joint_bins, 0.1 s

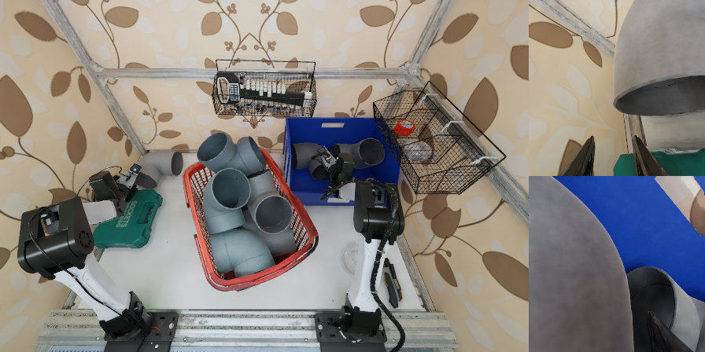R joints -5 129 78 31 -1 -43, 612 -353 94, 94 -6 -35, 19 -75 63, 54. L joints 23 110 56 28 0 52, 478 514 111, 83 35 -43, -8 -70 -71, 37. Camera -54 -59 799, 63 1 -78, 0 -100 -1

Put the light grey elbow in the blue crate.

128 128 128 128 128 128 149 127 135 137 127 126 127 97
